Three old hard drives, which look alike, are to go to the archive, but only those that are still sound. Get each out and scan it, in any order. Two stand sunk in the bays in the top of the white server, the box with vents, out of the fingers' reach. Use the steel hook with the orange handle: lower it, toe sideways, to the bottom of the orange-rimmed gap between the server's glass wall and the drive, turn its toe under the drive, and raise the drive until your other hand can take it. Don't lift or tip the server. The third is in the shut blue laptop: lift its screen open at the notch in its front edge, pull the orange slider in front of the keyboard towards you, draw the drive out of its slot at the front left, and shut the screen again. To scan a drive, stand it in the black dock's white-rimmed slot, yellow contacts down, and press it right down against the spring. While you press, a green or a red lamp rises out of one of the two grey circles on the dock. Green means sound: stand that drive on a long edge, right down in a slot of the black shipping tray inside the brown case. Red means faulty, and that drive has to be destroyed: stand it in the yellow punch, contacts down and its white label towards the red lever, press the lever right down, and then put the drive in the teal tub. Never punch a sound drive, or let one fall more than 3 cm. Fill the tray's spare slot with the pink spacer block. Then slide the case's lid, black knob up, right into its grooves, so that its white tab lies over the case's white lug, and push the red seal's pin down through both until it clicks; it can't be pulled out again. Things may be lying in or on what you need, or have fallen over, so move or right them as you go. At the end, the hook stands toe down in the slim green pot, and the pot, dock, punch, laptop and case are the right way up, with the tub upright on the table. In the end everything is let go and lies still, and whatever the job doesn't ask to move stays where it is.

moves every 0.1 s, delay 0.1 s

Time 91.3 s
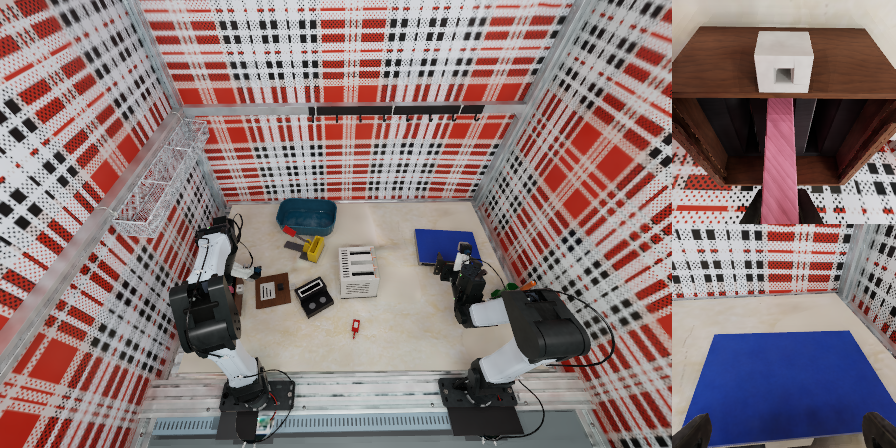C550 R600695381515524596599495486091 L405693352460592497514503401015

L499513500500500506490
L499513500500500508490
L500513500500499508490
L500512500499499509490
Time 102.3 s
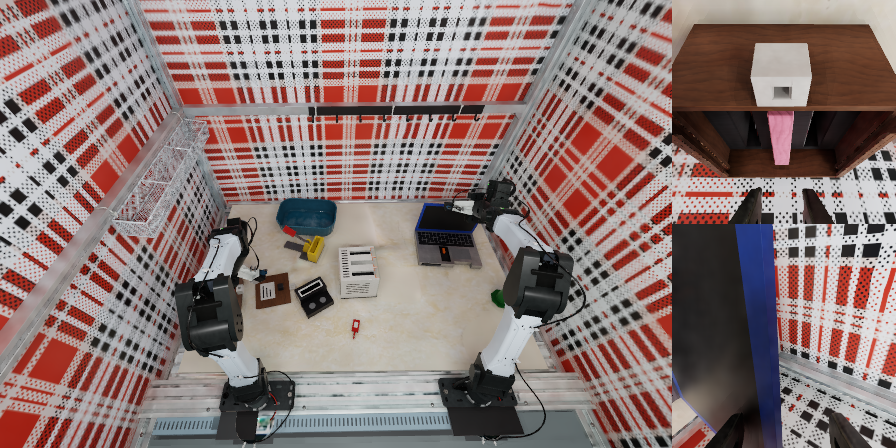C550 R619676424505560580505420560051 L407693352450586496512503401024

R500495502
R500498501
hold
hold
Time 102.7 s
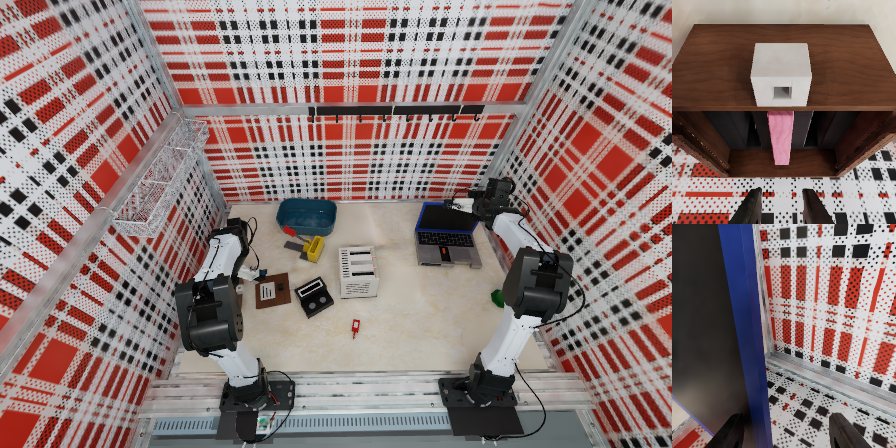C550 R619674425506559581505419558051 L407693352450586496512503401024

R501500489
R501499478501500500500
R500501469
R499500463
R499494473
R501494483
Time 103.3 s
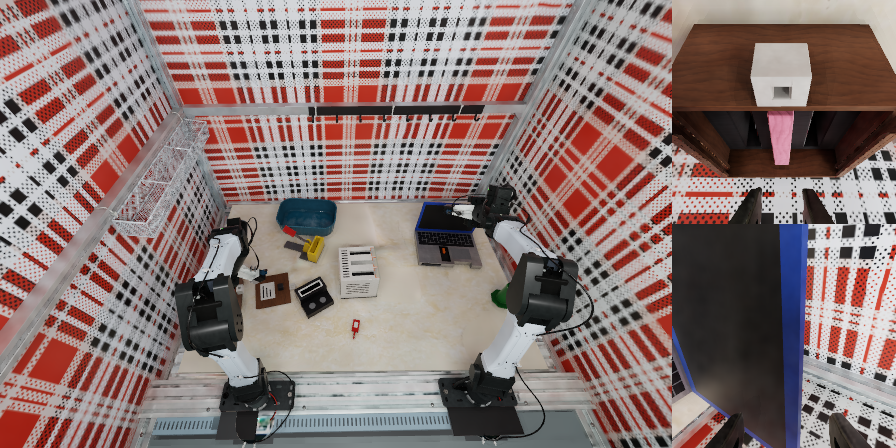C550 R617675419506558581505418558051 L407693352450586496512503401024

R500503487497504508500
R497514484494509515500
R494521481492514523500
R492527478490518528500
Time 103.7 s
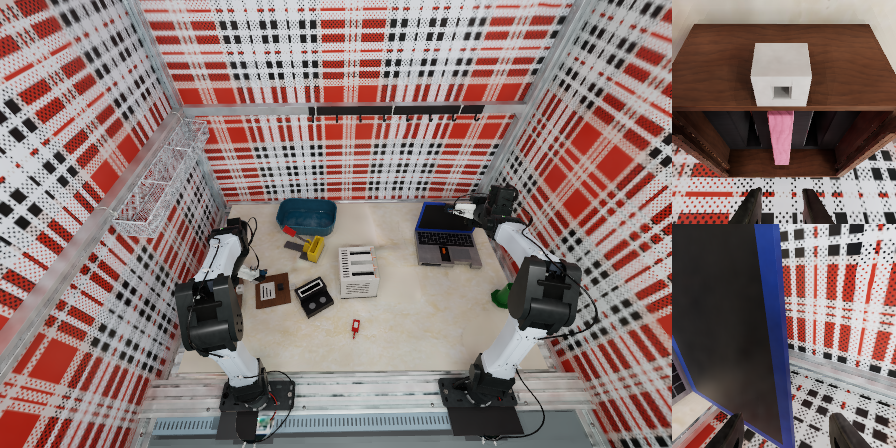C550 R617673418506556582513418555051 L407693352449586496512503401024

R490535475487523533500
R486540473486526536500
R484543472485529537463
R485547471483531538463
